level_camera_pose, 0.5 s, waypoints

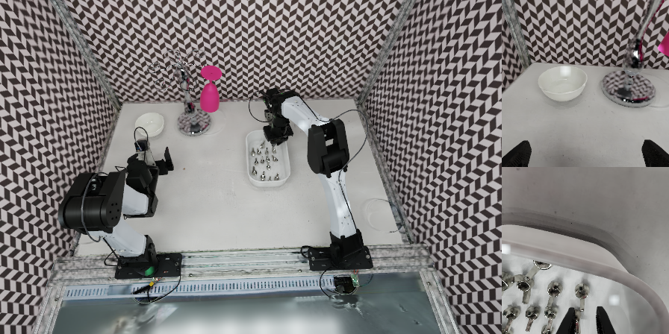R 108 840 637, -4 100 6, 95 2 31, 19. L -341 769 543, -10 19 98, 99 -3 11, 91. Camera 891, 1 85 53, 100 -1 0
R527710409496600506595502531019 L415692386490519598599497511091

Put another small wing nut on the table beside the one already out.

R526717410496600508595501531020
